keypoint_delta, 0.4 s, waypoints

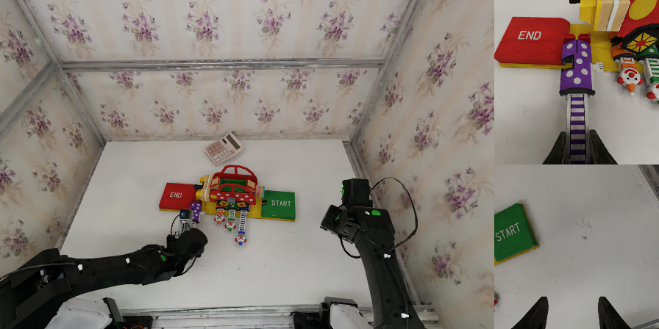R 268 716 368, 5 91 42, 88 16 -45, 50. L -181 816 384, 2 65 76, 100 2 -4, 22. Camera 878, 1 76 65, 100 -1 0

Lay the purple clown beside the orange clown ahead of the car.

R500500500496500502504501498 L515505549492497500536499501
